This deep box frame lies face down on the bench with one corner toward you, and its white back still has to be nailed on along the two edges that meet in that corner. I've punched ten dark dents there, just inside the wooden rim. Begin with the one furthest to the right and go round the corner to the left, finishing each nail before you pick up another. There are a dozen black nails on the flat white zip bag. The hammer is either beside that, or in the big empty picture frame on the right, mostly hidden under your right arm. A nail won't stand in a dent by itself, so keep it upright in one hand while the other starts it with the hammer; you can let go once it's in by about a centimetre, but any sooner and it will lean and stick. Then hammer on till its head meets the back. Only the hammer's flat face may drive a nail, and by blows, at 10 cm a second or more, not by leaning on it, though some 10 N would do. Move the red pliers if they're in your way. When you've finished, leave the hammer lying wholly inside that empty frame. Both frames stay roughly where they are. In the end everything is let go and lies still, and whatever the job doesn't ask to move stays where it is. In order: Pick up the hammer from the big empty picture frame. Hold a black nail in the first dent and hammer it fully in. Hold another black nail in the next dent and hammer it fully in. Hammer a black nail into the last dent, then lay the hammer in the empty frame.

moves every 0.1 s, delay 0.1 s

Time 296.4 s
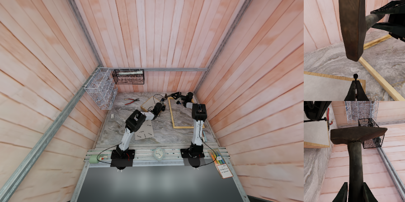C551 R562673420404495529507401508021 L540687404550525583585500448001

L499504500
L500504499
R497498496 L499511498495500503499
R495497492 L498518497491500505499
R496496492 L498517498491500505499
R496492492 L499515499493500503499
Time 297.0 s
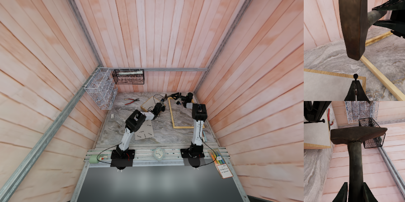C551 R562674419405496529508401510021 L540691403549531581585501448001

R495490492503501499490 L501511501496500501499
R494491491504501499490 L502509502
R494492493504500499490 L503508502
R493494494503500500490 L503511502
R493496494 L503514502
